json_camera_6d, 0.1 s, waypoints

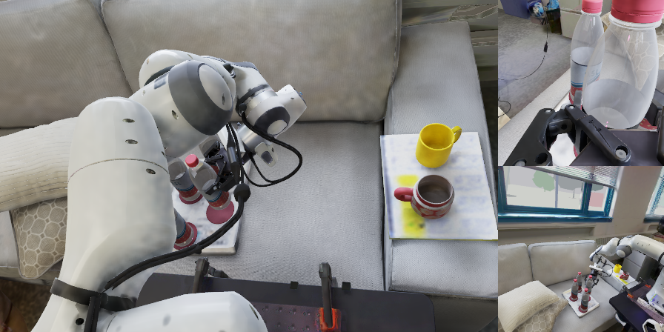R -122 44 1094, -71 64 30, -38 -71 60, 66. Camera 1069, -26 -51 -82
{"arm": {"position": [-0.122, 0.044, 1.094], "rotation": [-0.593, -0.310, -0.744, -0.379, -0.707, 0.597], "gripper": 0.066}}

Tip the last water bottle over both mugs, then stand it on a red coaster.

{"arm": {"position": [-0.140, 0.052, 1.085], "rotation": [-0.577, -0.382, -0.722, -0.327, -0.702, 0.632], "gripper": 0.026}}
